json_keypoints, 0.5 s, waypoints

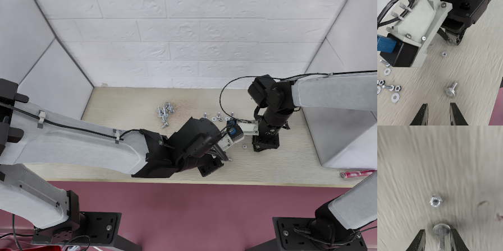R 250 -195 20, 2 4 -100, 98 -17 1, 29. L 195 -63 80, 49 -60 -64, -86 -46 -22, 26. Camera -85 12 569, 60 3 -80, 3 -100 -1
{"right": {"points": [247.9, -200.0, 140.2, 225.8, -190.7, 20.0, 274.4, -199.2, 20.6]}, "left": {"points": [136.5, 8.6, 156.6, 175.2, -73.8, 75.2, 214.5, -52.8, 85.3]}}

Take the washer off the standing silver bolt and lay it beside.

{"right": {"points": [250.8, -200.1, 137.1, 228.3, -188.9, 17.1, 277.6, -198.0, 17.5]}, "left": {"points": [136.5, 8.6, 156.6, 175.0, -74.0, 75.1, 214.7, -52.6, 85.4]}}
